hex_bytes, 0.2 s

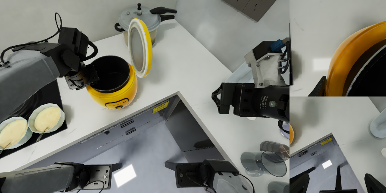R 238 277 145, 1 83 55, 100 1 -3, 92. L -234 415 284, -20 91 36, 89 2 45, 31. Camera 562, 1 89 46, 100 -1 0

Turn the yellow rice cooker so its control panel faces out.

80080080080080080000B84381A8117BD7FD8A4FF0
